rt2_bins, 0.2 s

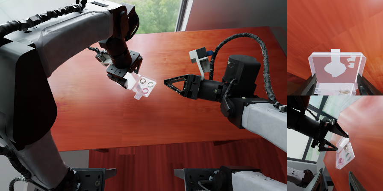R 281 -78 136, 33 91 -25, 37 -37 -85, 44. L 330 49 80, -10 -18 -98, 86 -51 0, 68. Camera 53 -3 559, 40 1 -91, 0 -100 -1

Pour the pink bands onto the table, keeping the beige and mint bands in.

0 129 129 127 128 128 128 135 124 126 129 127 130 137 82
